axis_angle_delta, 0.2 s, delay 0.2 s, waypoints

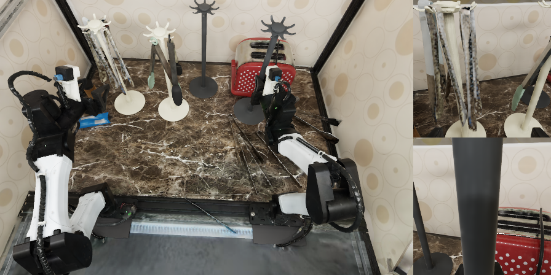R 415 -218 264, 98 20 1, 20 -98 0, 19. L 301 310 322, 96 -25 -14, -25 -97 1, 72. Camera -158 -40 862, 48 0 -88, 4 -100 2

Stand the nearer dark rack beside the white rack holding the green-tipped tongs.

right position: -2.8 4.7 7.0; rotation: 0.21 -0.87 0.44 7.8; gripper: 0.0
left position: 0.0 0.0 0.0; rotation: -0.05 0.70 0.71 0.4
